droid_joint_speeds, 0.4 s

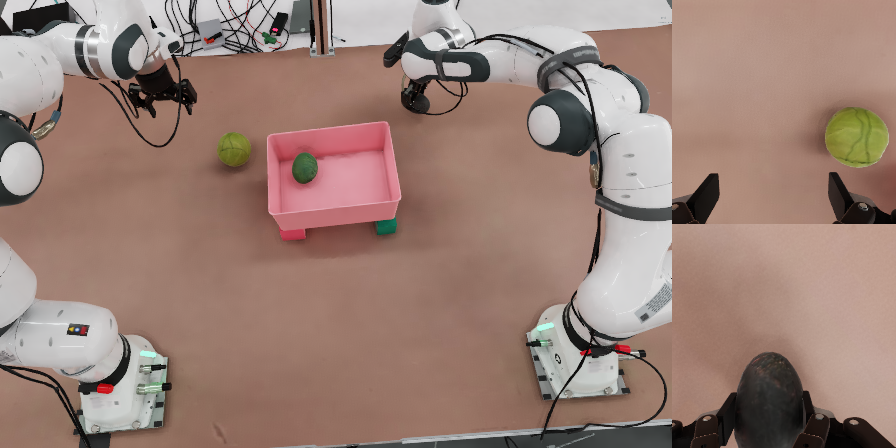R joints 12 53 13 -72 -12 124 -21, 704 -254 59, 2 0 -100, 75 -66 1, 55. L joints -8 14 -5 -112 2 125 -14, 586 404 203, 0 0 -100, 1 -100 0, 89. Camera -216 18 1115, 45 -1 -89, -7 -100 -2

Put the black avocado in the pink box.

[0.01, -0.31, 0.07, 0.15, 0.04, -0.47, 0.08, 0.83, 0.00, 0.00, 0.00, 0.00, 0.00, 0.00, 0.00, 0.00]
